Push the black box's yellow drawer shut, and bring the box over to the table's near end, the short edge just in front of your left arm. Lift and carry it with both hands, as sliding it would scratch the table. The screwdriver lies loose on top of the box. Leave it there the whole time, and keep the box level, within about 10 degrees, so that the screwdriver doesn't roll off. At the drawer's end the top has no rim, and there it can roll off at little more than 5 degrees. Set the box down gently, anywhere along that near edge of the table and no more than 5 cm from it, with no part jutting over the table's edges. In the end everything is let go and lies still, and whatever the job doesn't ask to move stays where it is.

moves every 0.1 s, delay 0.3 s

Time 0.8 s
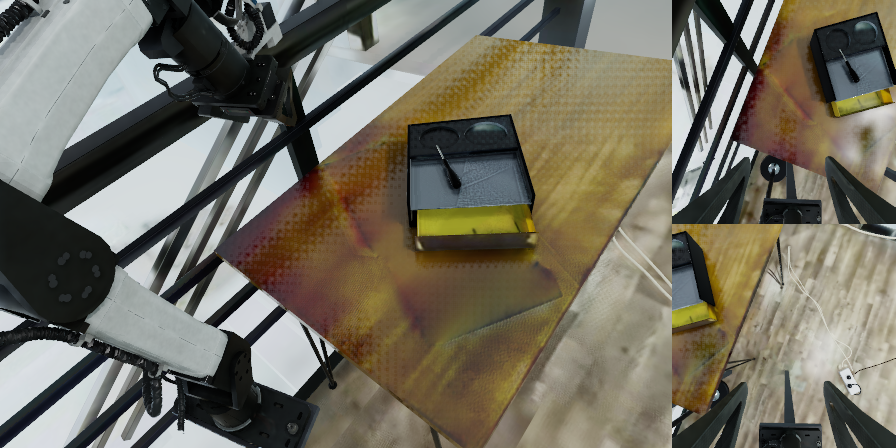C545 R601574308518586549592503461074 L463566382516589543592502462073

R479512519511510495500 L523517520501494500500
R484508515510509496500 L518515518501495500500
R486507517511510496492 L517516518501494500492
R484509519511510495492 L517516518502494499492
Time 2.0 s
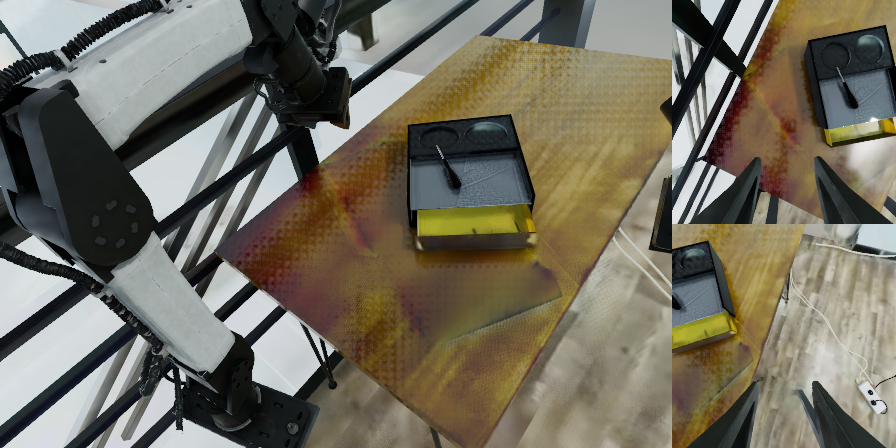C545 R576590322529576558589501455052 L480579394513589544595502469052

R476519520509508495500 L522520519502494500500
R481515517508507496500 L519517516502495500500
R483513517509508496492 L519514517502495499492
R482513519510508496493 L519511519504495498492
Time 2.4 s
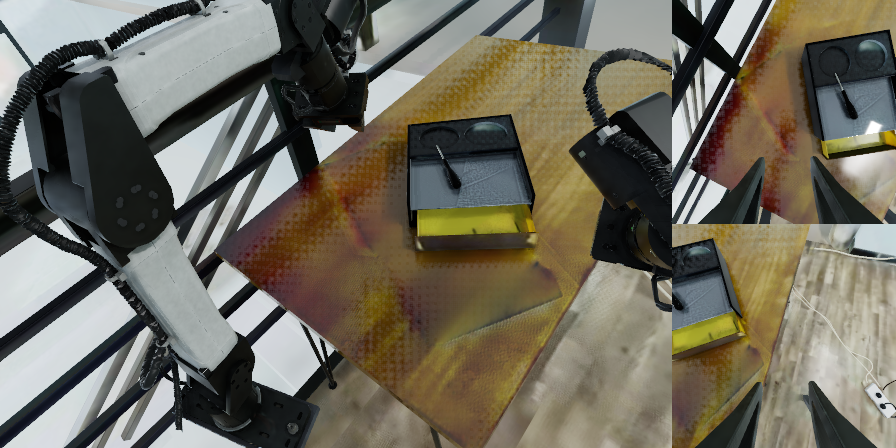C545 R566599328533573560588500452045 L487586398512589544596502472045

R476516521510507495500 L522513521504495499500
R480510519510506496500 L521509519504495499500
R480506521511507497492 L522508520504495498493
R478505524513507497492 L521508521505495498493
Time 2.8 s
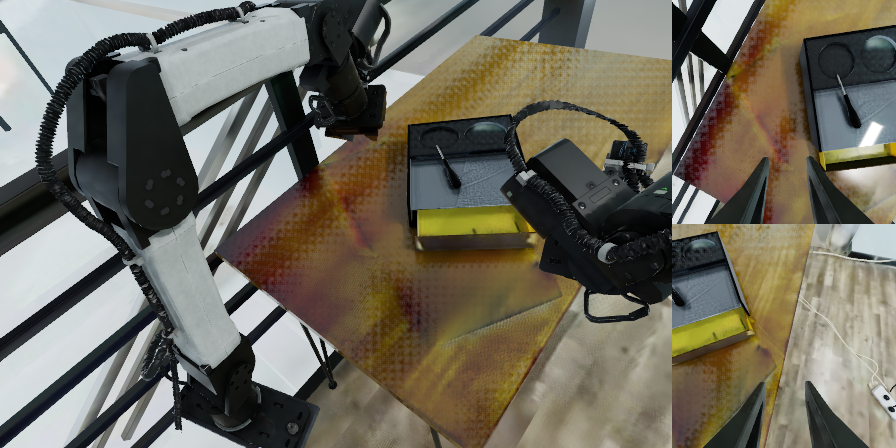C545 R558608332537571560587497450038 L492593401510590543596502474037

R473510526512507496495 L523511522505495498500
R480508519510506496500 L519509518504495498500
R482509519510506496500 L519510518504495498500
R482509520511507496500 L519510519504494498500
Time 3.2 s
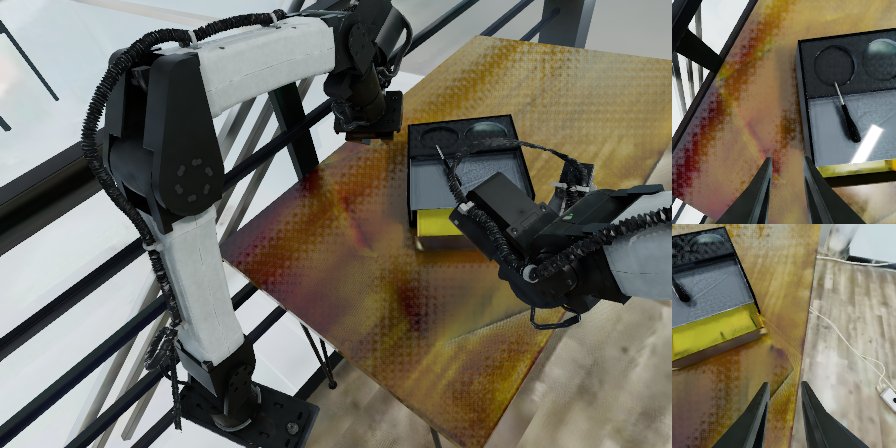C545 R551613336539567563585499448031 L497598404509590543597502476031

R481510521511506495500 L520510519504495498500
R483512518510506495500 L518513517504495499500
R488509516510506494500 L515512514504495499500
R491505516510506495500 L512509514504495499500
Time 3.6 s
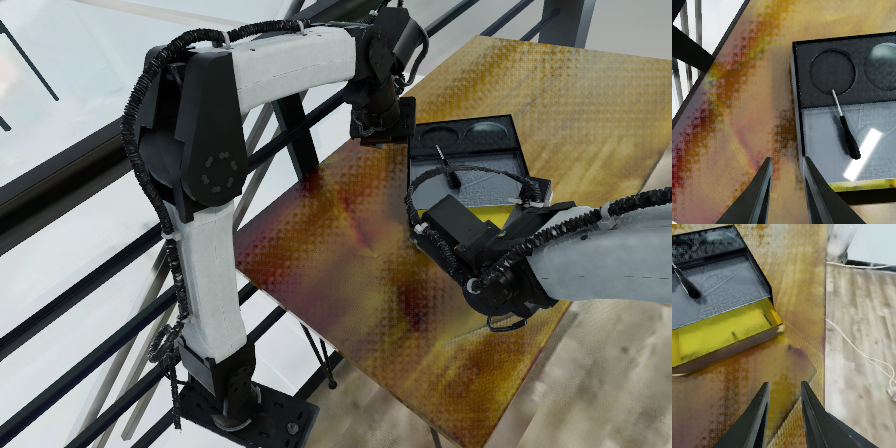C545 R542621342543563565584500445031 L503604408508589544598501479031

R494503512509505495500 L511505513504495499500
R497502510508504495500 L509503512504496499500
R498501509507504495500 L508503511504496499500
R498501509507503495500 L507503509504497499500
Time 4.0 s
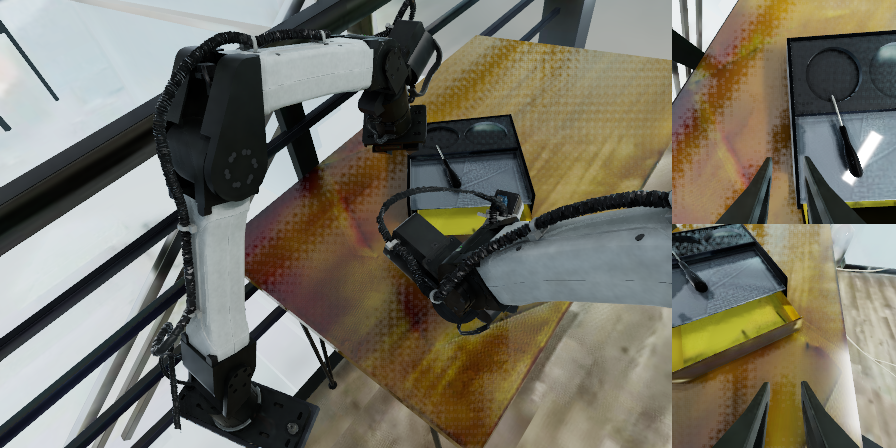C545 R538626346545559566582500443031 L506609410507590544598502481031

R498501508506503495500 L507504509503497499500
R499501506506503495500 L506505508502497500500
R499501507506503495500 L505507507502497500500
R500501507506503495500 L504507507502497500500
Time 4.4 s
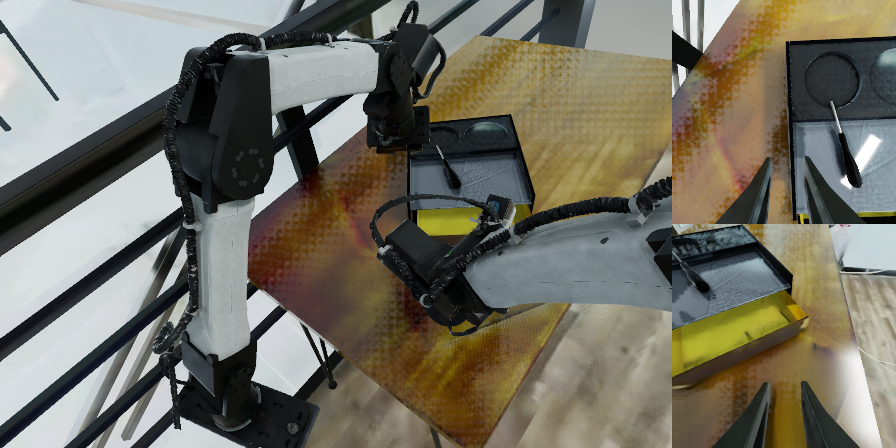C545 R537628348547556568581501442031 L507610411507589546599501483031

R501499505505503495500 L505503506503497500500
R502497504505503495500 L504503505503498500500
R502495503504502496500 L503503505
R502495503504502496500 L502504504
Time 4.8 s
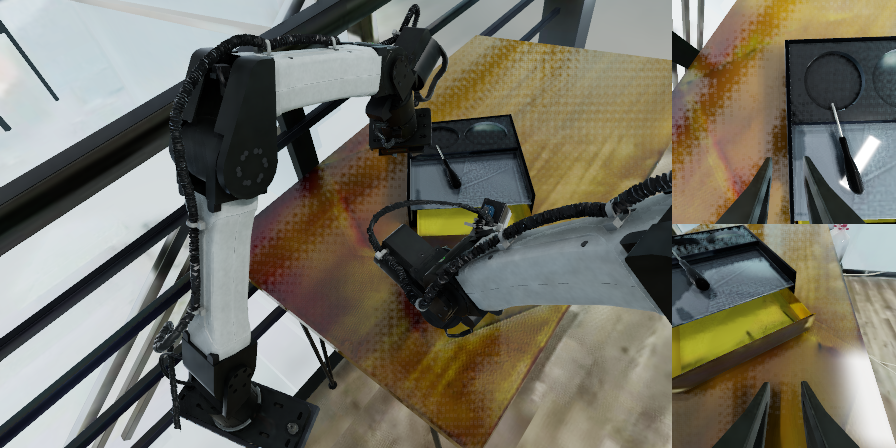C545 R536631349548555568581502441031 L508611412507589546599500484031

R502496502503502496500 L501504503
R502496502503502495500 L500505503
R502497501503502496500 L500505502
R503498499501501496500 L500504502
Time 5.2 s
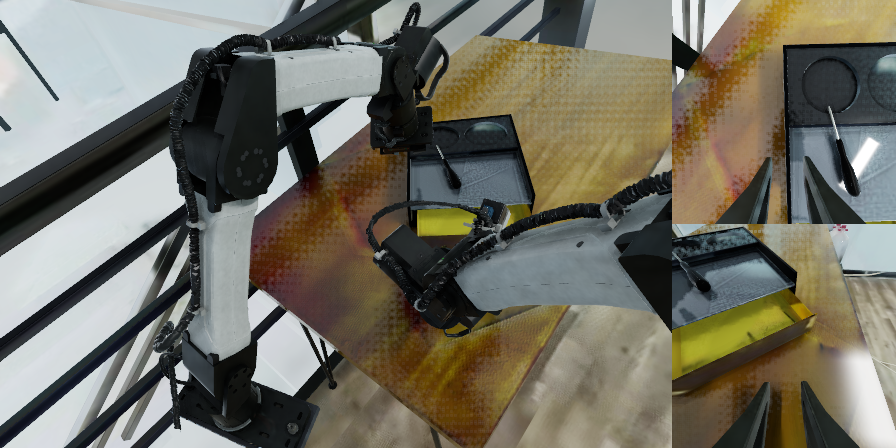C545 R536630350549554569581502441031 L508611412508588547599500484031

R503499498 L500502501
R502500499
R501501499
R501501499
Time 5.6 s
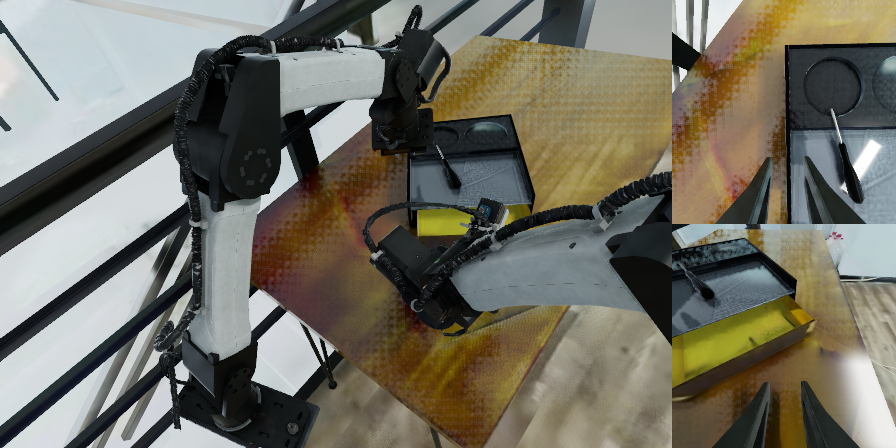C545 R536629351551550570580502440031 L508612413506588548599501485030

R501501498
hold
hold
hold
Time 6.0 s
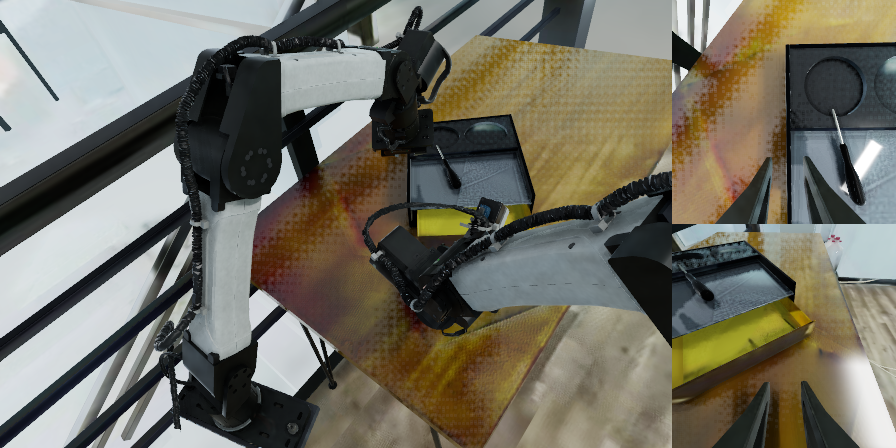C545 R537629351551550570580502440031 L508612413506588548599501486030

hold
hold
hold
R500501502 L502503502
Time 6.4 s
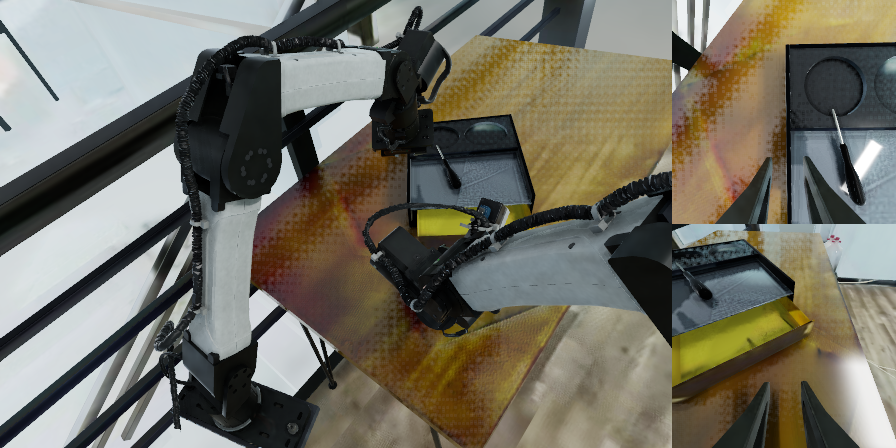C545 R537629350552550569580501440031 L508612413506588548599501486030

R500501505499499501500 L503507504
R501503512498496502500 L503514505
R502504519497494504500 L503520505
R501507529494489506500 L502519503500499500500
R504509537493486507500 L500518501
R503507541493481507500 L498518498
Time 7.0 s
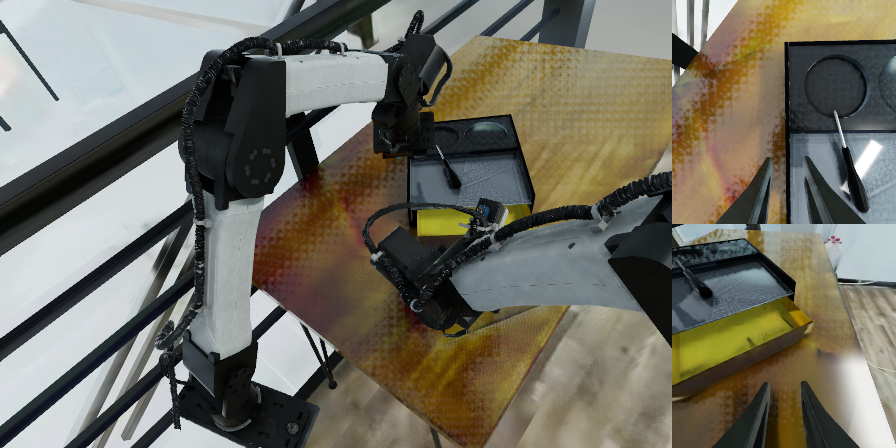C545 R536629351551551570581499442031 L509615414506588548599501486030

R499505541494478507500 L496517497
R494503531496480506500 L496516496
R492502527497480505500 L496515496
R491501525498480505500 L496515496
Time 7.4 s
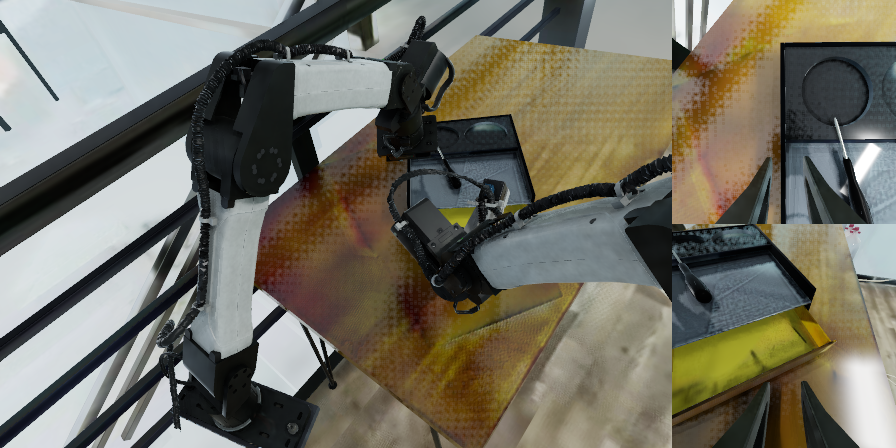C545 R540631362541558570587498451031 L510617415507587549599500486030

R492500525499481506500 L495515496
R493499522500484506500 L495514495
R493498520501485506500 L495514495
R493498519502485505500 L495514495
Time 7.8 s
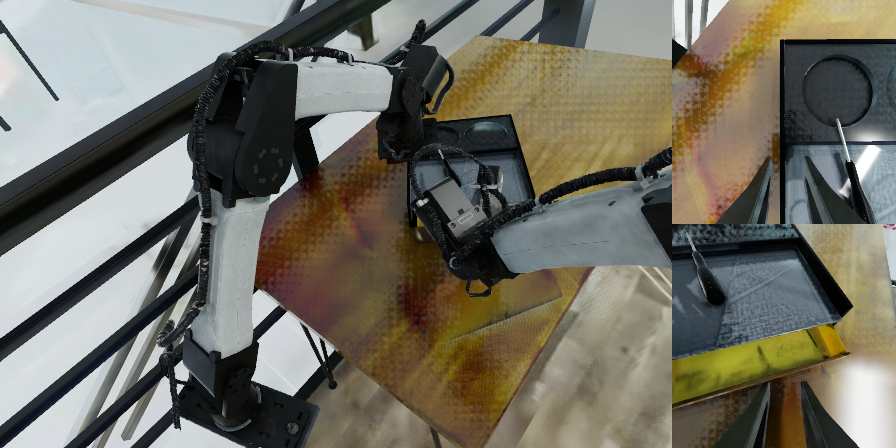C545 R540632368530563572593496465030 L510619415507587549599500486030

R493497519502485506500 L495515495
R494496519503486506500 L495515495
R494496517503487506500 L495516495
R494496516503487506500 L495517496
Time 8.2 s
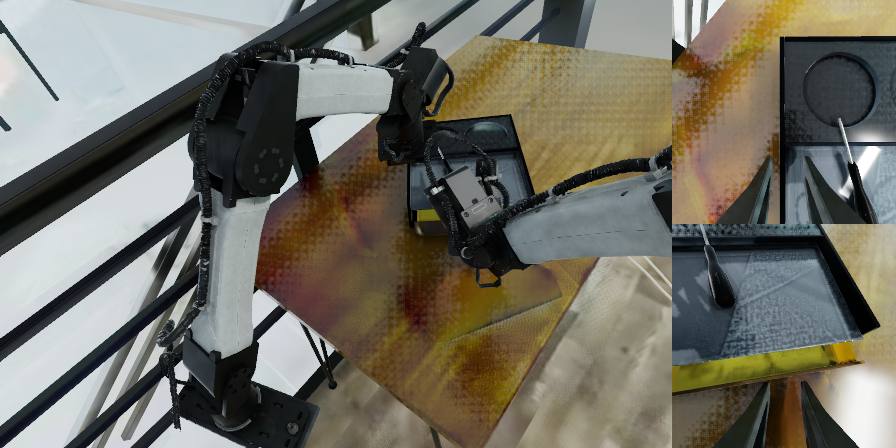C545 R540633371522566572597496475030 L510619415507587549599500486030

R493496514504490505500 L495516495
R494495512505492505500 L495514495
R494495510505494505500 L495512495
R494495510505495506500 L495510496
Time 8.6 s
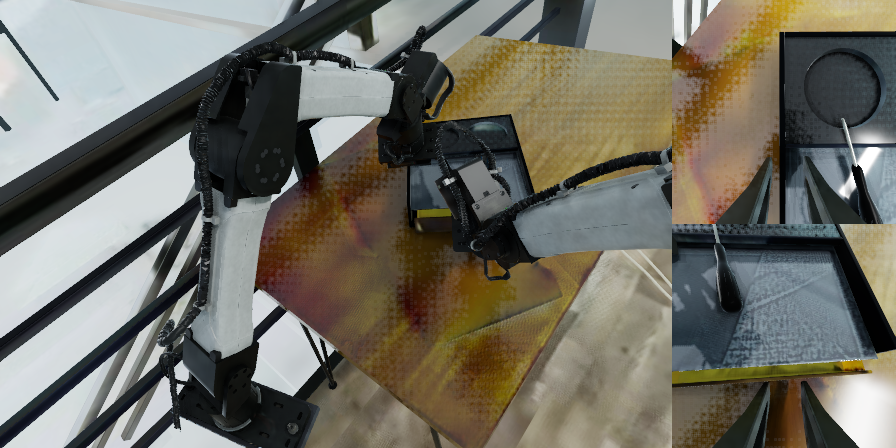C545 R541633374515567573598496483030 L510621415507587549599500486030

R495495509505496506500 L495511496
R496495509505496505500 L496509496
R497495508505497505500 L496508496
R497494508504498504500 L496508496
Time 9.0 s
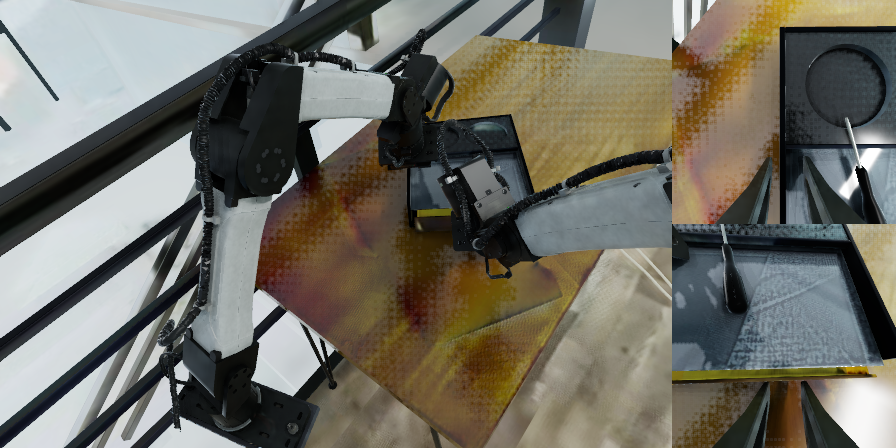C545 R540633374513567573599497485030 L510622415507587549599500486030

R497493506504499503500 L496508496
R497493505503500502500 L496508496
R497494504 L496508496
R498494504 L496508496
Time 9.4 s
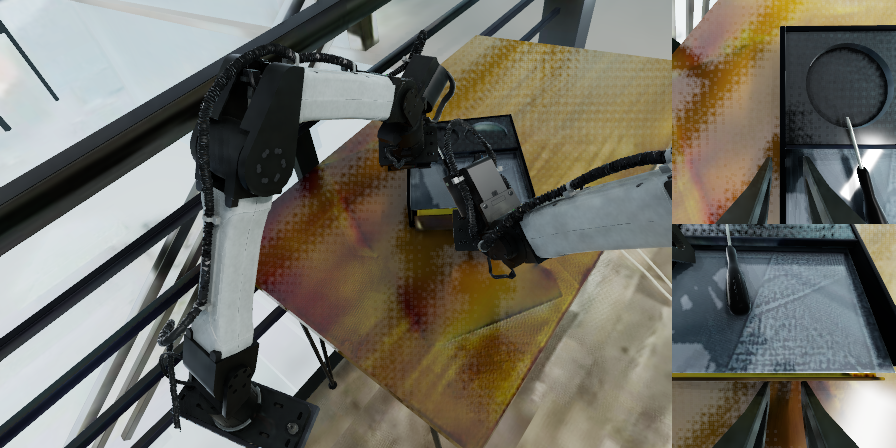C545 R540634375509566574599500488030 L510622415506587550599501486030

R499491499 L496508496497500501490
R500489494501500501500 L496508496497500501490
R507480485 L495508496497500501487
R514471475499500501500 L495508495497500502492
R514468476 L496508495496501501495
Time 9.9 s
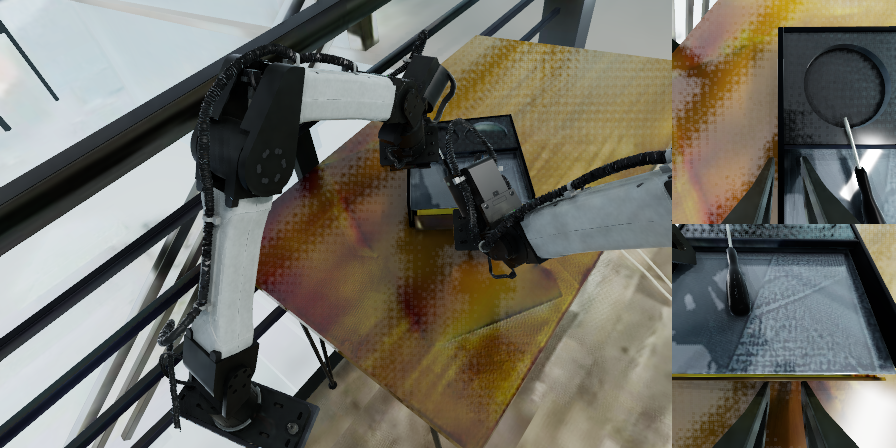C545 R539634375508566575599501488030 L511622415507586550599500486021

R521462486499501501500 L497507494496501501494
R528465491497501499500 L497507494496501501494
R535472490494500498500 L498507494496501501500
R535480498492500497500 L499506494496502500500
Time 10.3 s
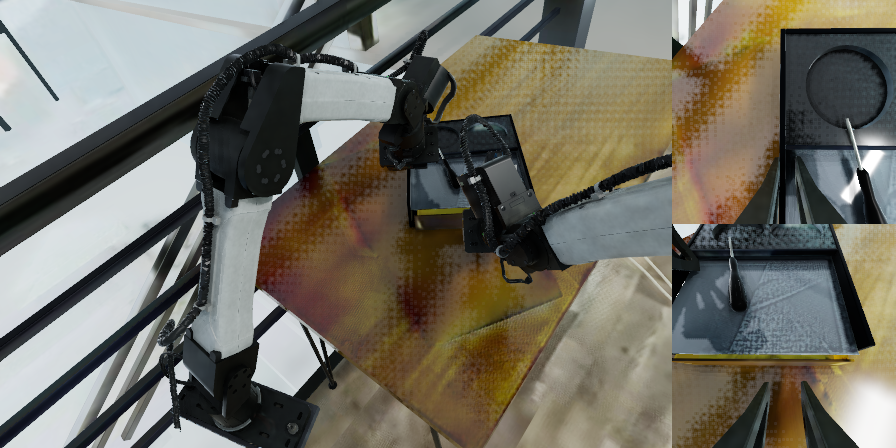C545 R542626371506564577599504488030 L510622415505586551599501487013

R531485508491499497500 L499506494496502500500
R526489516490498497500 L499507494496502500500
R519492526491498498500 L499506494496502500500
R516507529490497498500 L499507494496502500500
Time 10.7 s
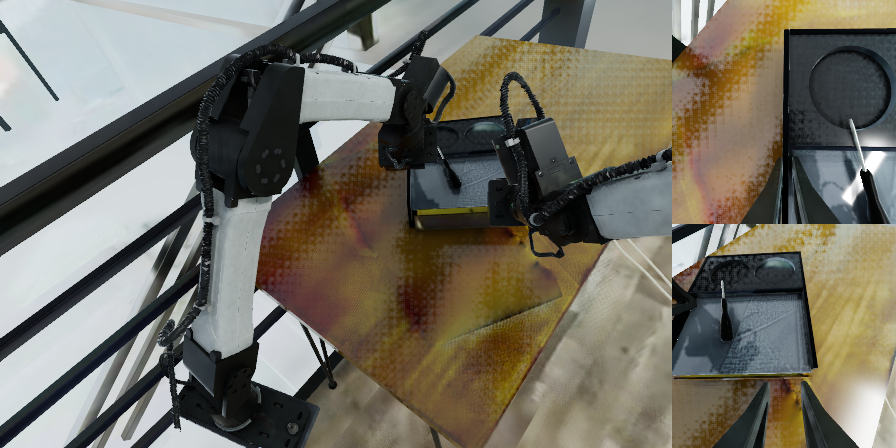C545 R553618374508564577599505486030 L509622415505586551599502488010

R512522523487497497500 L499507494496502500500
R509531521485497497500 L499507494496502500500
R508529524486498498500 L499506494496502500500
R504522516488498498500 L499506494496502500500
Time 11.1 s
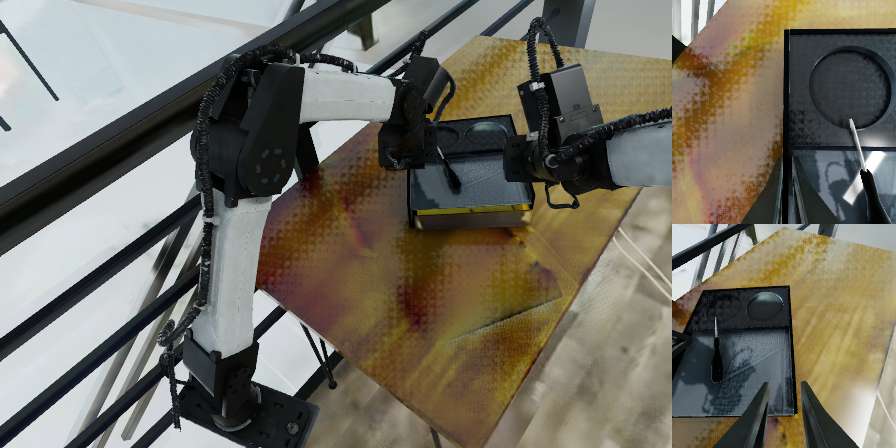C545 R560611388507562578599506486030 L509622415505586551599502488010

R504524512488499498500 L499507494496502500490
R504526508488499498500 L499506494496502500490
R502525508489499499500 L501506494496502500495
R503528503489499499500 L501507494496502499495
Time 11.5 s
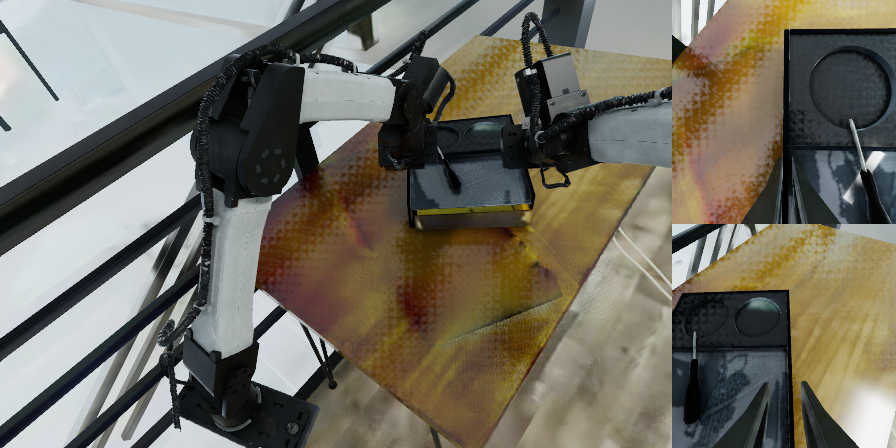C545 R562615397507565576599505487030 L509622415504586551599502488008

R504528500489500499500 L501506494496502499495
R503526499490500499500 L501507494496502499495
R502524496491500499500 L501506494496502499495
R501524492491500499500 L501507494496502499495
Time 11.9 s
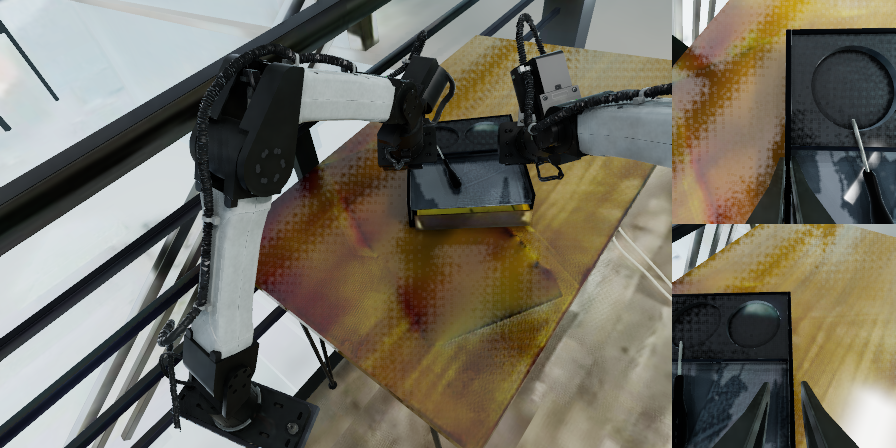C545 R562619403506567574599504488030 L509622415504586551599503488006

R501523491491500499500 L501507494496502499495
R501524491492500499500 L501506494496502499495
R501523491492500499500 L501506494496502499495
R501524491492500499500 L501507494496502499495
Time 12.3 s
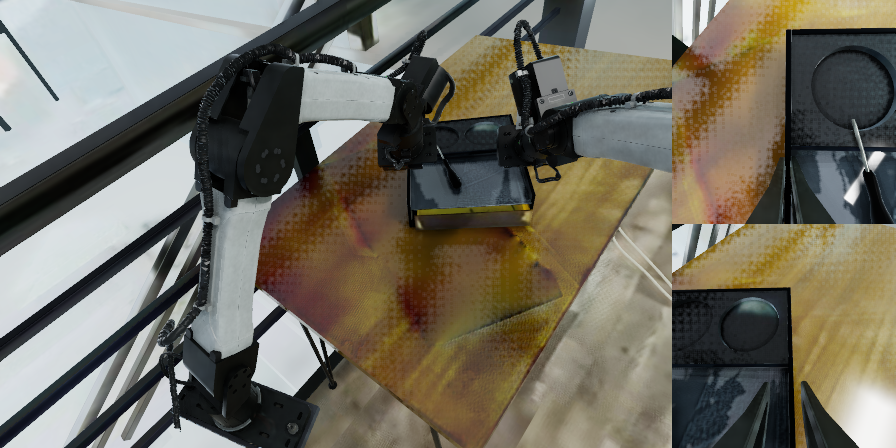C545 R563621404506568573599504488030 L509622415504586551599503488006

R501526491493500499500 L501507494496502499495
R501526491493500499500 L501507494496502499495
R501525491493500499500 L501507494496502499495
R501523491492500499500 L501507494496502500495
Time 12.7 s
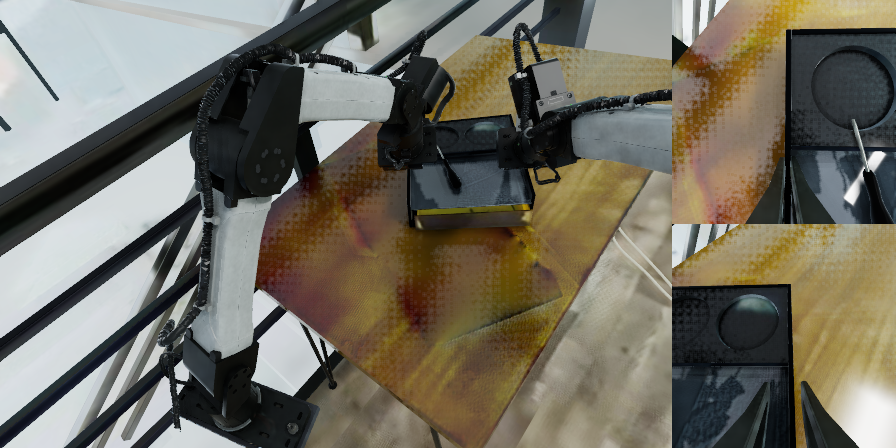C545 R563622404506568573599504488030 L509622415504586551599503488006

R502523491492500499500 L501506494496502499495
R501522491492500499500 L501506494496502499495
R501521491493500499500 L501506494496502499495
R502518492493500499500 L501507494496502499495
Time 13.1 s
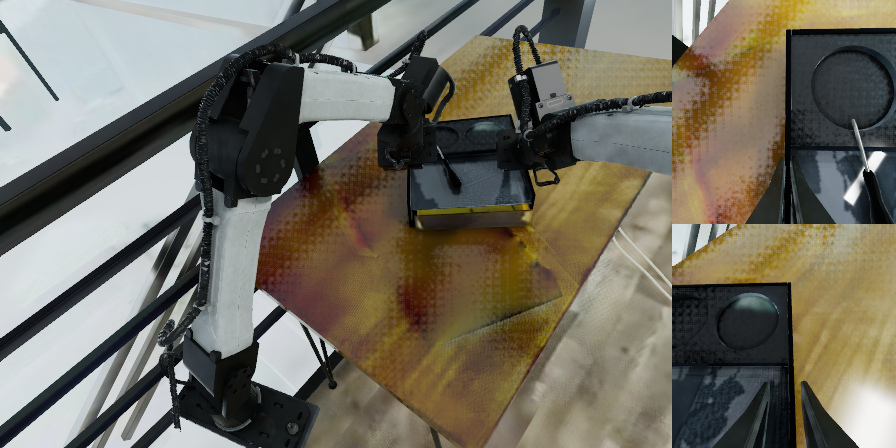C545 R562623404506568573599504488030 L509622415504586551599503488006

R501513492494500499500 L501507494496502499495
R501513492494500499500 L501506494496502499495
R502513492494500499500 L501507494496502499495
R501513492494500499500 L501507494496502499495
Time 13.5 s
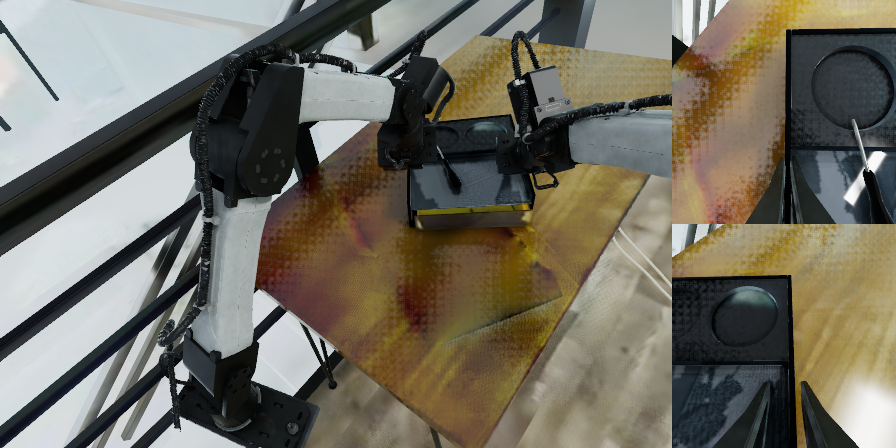C545 R563625404506569572599504488030 L509622415504586551599503488006

R501512493495500499500 L501506494496502499495
R501511493495500499500 L501507494496502499495
R501511494496500499500 L501507494496502499495
R501511494496500499500 L501506494496502499495
R501511494496500499500 L501507494496502499495
R503510497498500499489 L501507497498501500495
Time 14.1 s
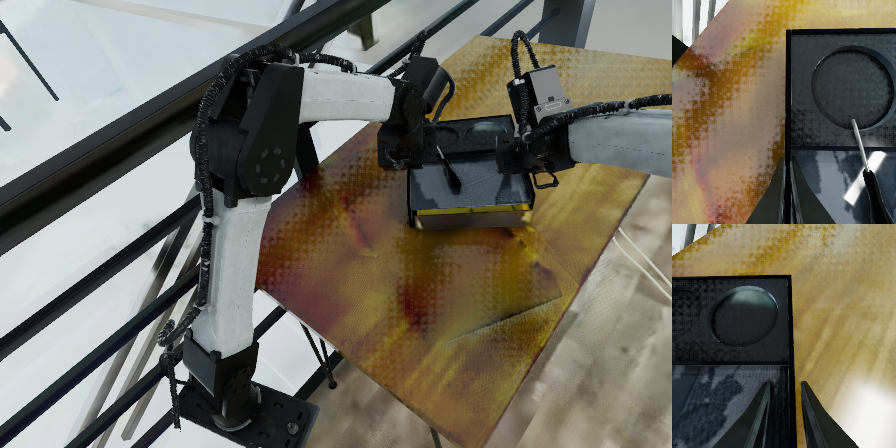C545 R563625404506569572599504488030 L509622415504586551599503488006

R506509499500500500489 L500508500500500500495
R507508499500501499484 L500508499
R507508499500501499489 L501507499
R505508499500501499484 L501507499
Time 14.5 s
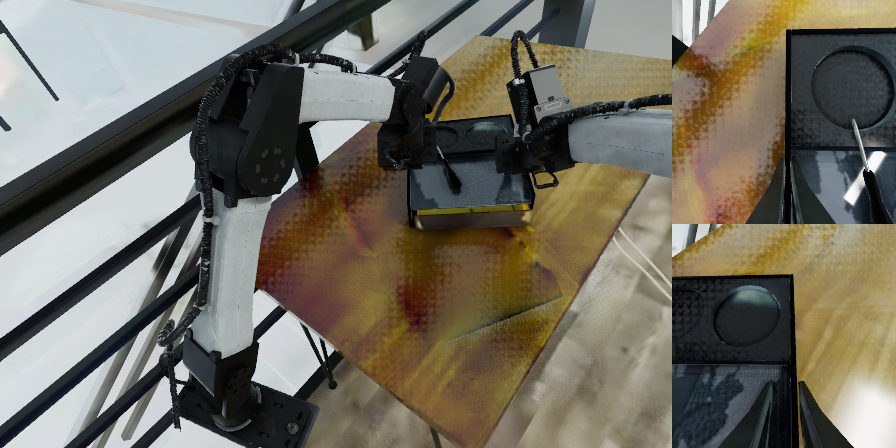C545 R562625404505569572599505489022 L509622415504586551599503488006

R503507499500500499489 L501506499
R500507499 L501506499
R500506499 L501505499
R500501499 L501499499
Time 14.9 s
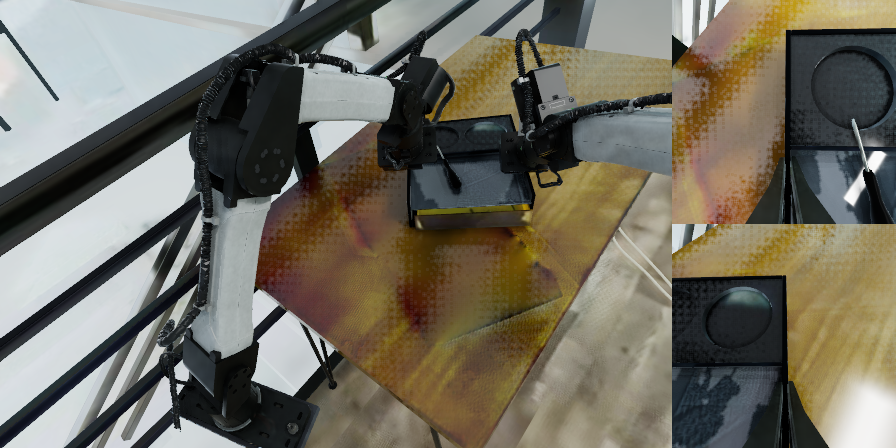C545 R564625404507569572599504487005 L509622415504586552599502487006

R500495499 L501494499
R500487499 L501486499
R500479499 L501478499
R500472499 L501470499
R500464499 L502462500
R499463500 L501460502
R499461502504501501496 L501460505503500499495
R500463505506501500496 L501462507505500499495
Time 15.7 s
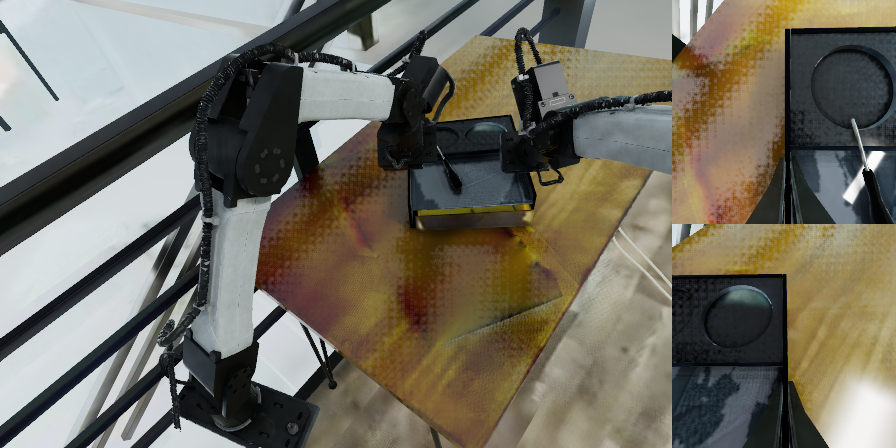C545 R564624403506572569599503488005 L509621414505587549599502487006

R500464506507501500496 L502463508506500499495
R500465507508501500496 L502463509507500499495
R500465507508501500496 L502463509507500499495
R500465507508501500496 L502463510507500499495
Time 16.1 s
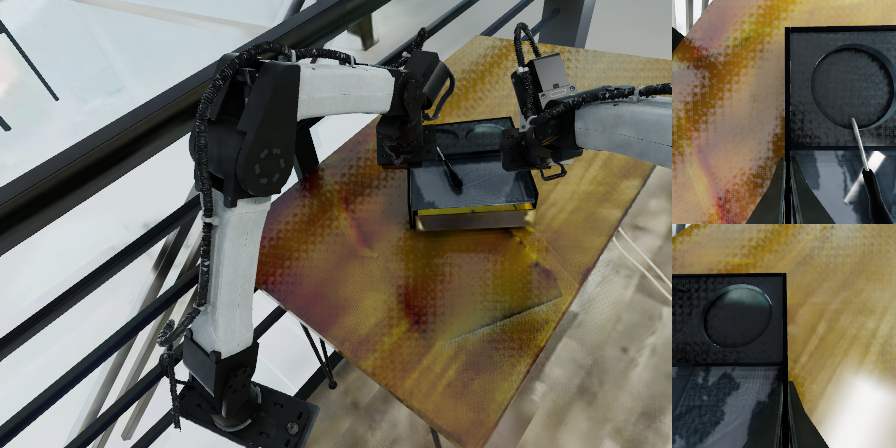C545 R564624402506574567599503488005 L509621413504589546599502488006

R500465507508501500496 L502463510507500499495
R501466508508501500496 L502465510507500499495
R502468507508501499496 L503468511508500498495
R503469508509501498496 L504471512508500497495
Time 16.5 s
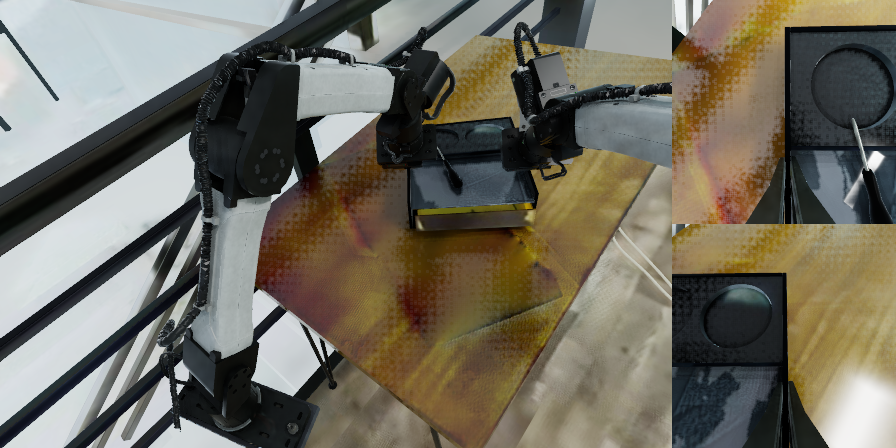C545 R564623401505575566599504488005 L508620412503589545599503488006

R503470509509501497496 L505473512509500497495
R504471510509501497496 L505474513509500496495
R504473510509501497496 L505476512509500496495
R503474510509501497496 L505478512508500496495
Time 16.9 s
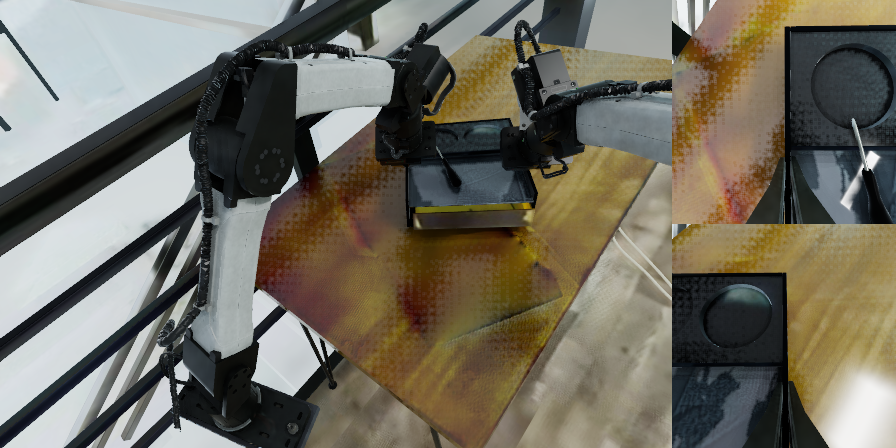C545 R563623401504576565599506488005 L508618412502590543599504487006

R503477509508500497496 L504480511508500497495
R502483509507500498496 L503485510507499497495
R501491507505500499496 L502492507504499498495
R500498504 L501499504
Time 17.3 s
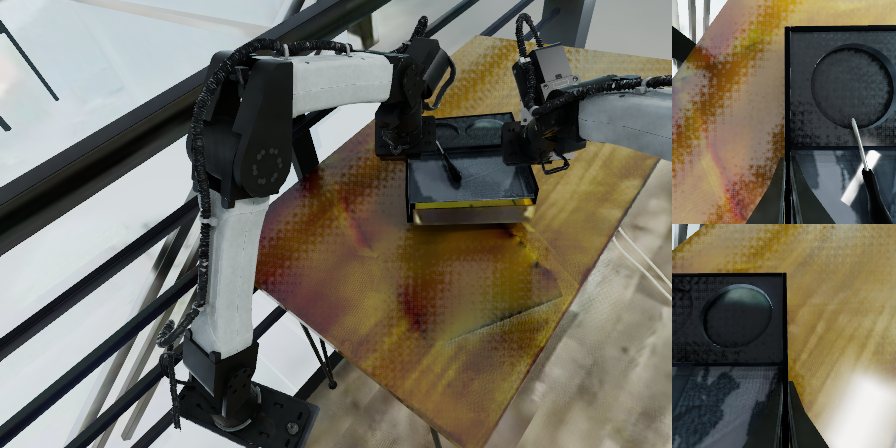C545 R564618401506574568599504487005 L509614413503589546599503486006

R499503502 L501504502
R499504501 L501505501
R499504501 L501505501
R499504501 L500505501
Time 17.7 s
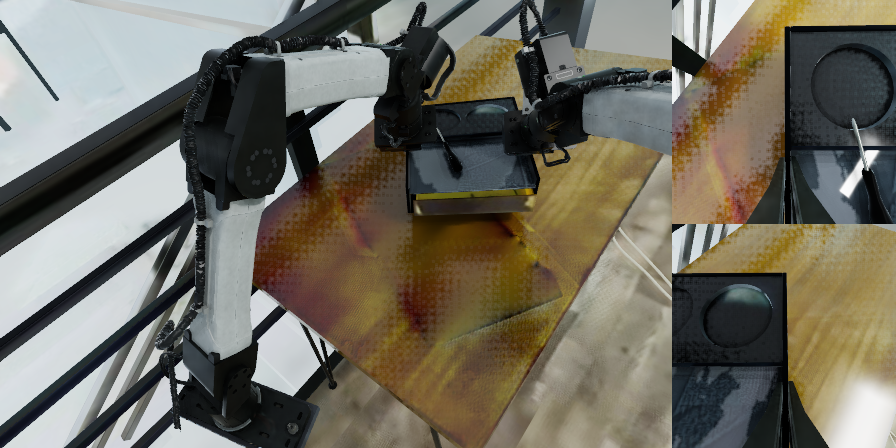C545 R564615403506570571599504487005 L509611414504586550599503486006

R499504501 L500505501
R499504500 L500504501
R499504500 L500504500
R499504500 L500505500
R498504498498500502496 L499505499
R497504496497501503496 L499504498498500500495
R494504490497502503496 L496504494498502500495
R492504484497503503496 L494504490498503500495
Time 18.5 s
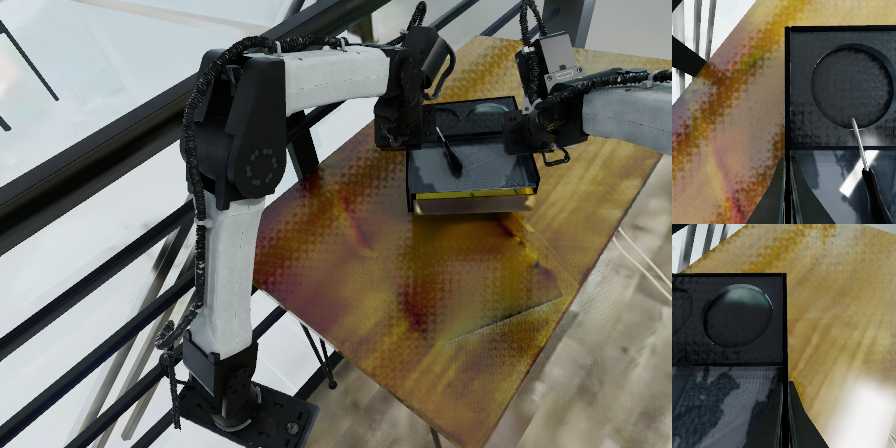C545 R564615403507570571599504487005 L509611415505586551599503486006

R489504475497506503496 L490505484498505500495
R486502467497507502496 L487504479498506499495
R482496461498509502496 L483499475499508498495
R480490458500511501496 L482493475501509498495
R486488470501509501496 L487491483502508497495
R486490469501510501496 L488493484502508497495
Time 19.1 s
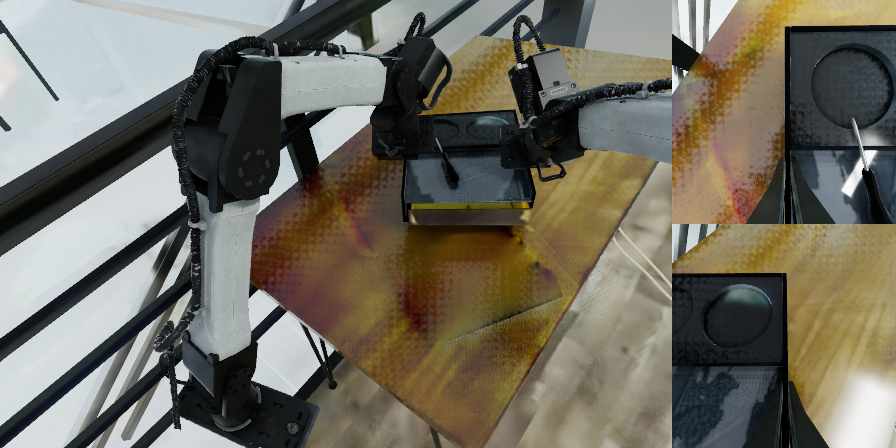C545 R562619396509572569598505483005 L507614410505588548598504482006

R485494466500510501496 L489497482501509497495
R485498461498511501496 L488502478499510497495
R482499456498511501496 L486503474498510498495
R481498454498512501496 L486503473498511497495
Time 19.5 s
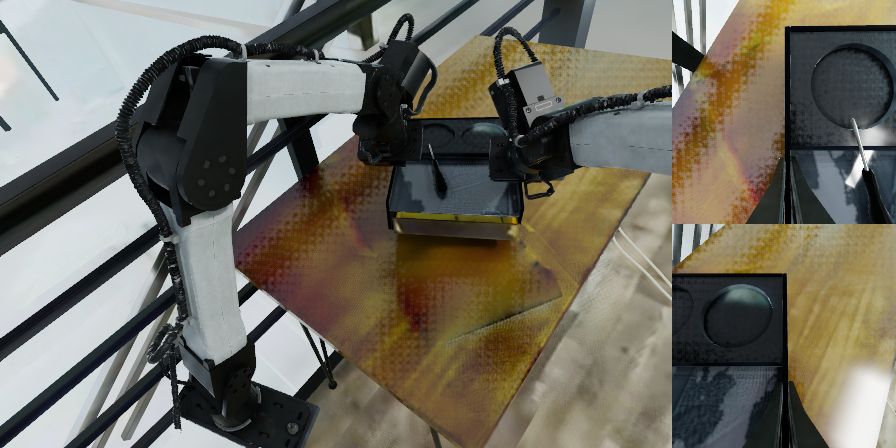C545 R556616386515570570597505475005 L502611404509586549596504474006

R481499450497513500496 L487504471498512497495
R486499461497511500496 L491505477498510497495
R487500459496511500496 L493506477498511496495
R488501455496512500496 L495508474497512496495
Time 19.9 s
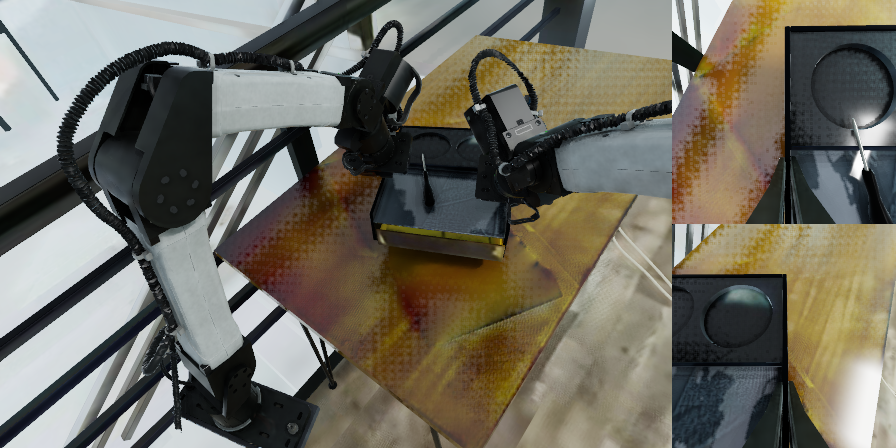C545 R550615376519569569595506468005 L498610398512586549594505467006

R485502447495514500496 L494509468497513496495
R489502454495512500496 L496509472496511496495
R489501453495513499496 L497509473497512496495
R489501451495513499496 L499509471497513496495
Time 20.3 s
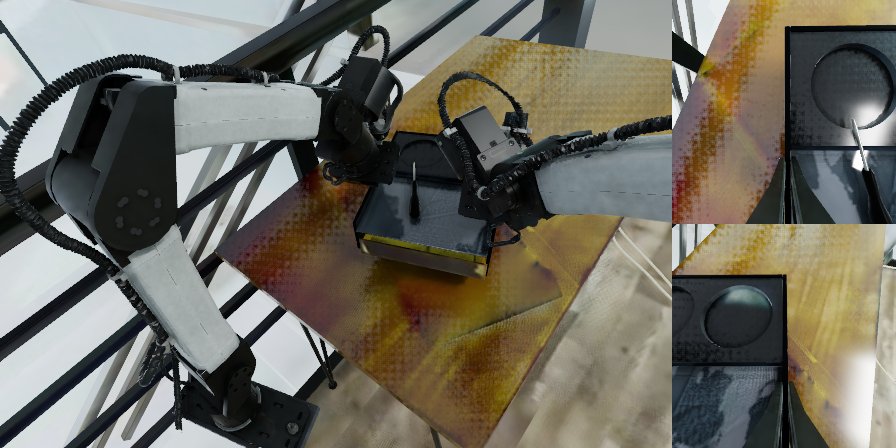C545 R542615365525569568591507460005 L493609392516586548591506459006

R486502445495514499496 L497511466496514495495
R485501442496515499496 L497510464496514495495
R485501441496516499496 L498510464496515495495
R490500447495514498496 L502510468495513495495
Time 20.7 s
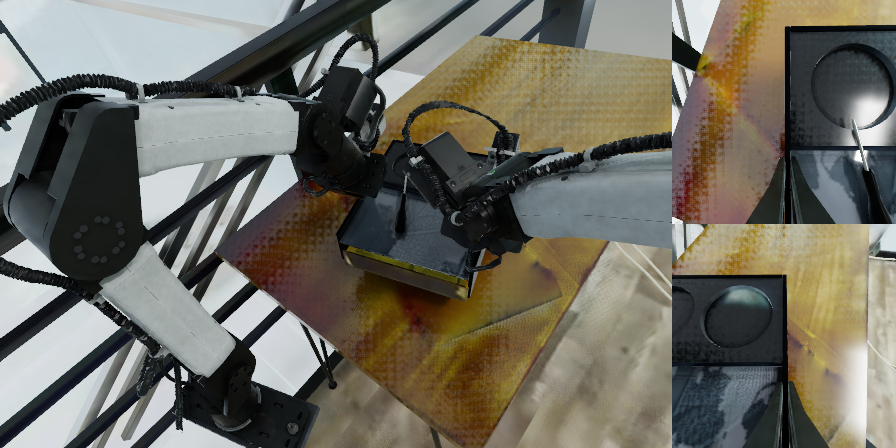C545 R536615356530569566588507453005 L488609386519586547588507452006

R490500448495514498496 L502511468495513494495
R490500449494514497496 L502513468495513494495
R488504450495514497496 L501515468495513494495
R487509452494514498496 L500519470495513495495
